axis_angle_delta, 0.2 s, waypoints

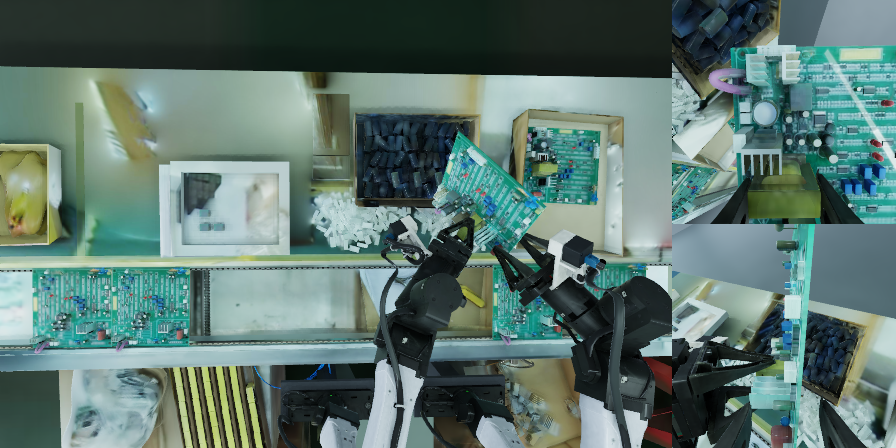R 396 -140 278, 70 54 -47, 50 -84 -21, 46. L 417 -83 224, 69 -63 -37, 53 8 85, 43. Camera 444 189 896, -2 -5 -100, -1 -100 5

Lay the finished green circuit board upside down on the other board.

right position: 0.4 -0.2 -1.0; rotation: 0.09 0.89 -0.46 1.5; gripper: 4.5
left position: 0.0 0.0 0.0; rotation: 0.77 0.56 0.31 0.6; gripper: 0.0
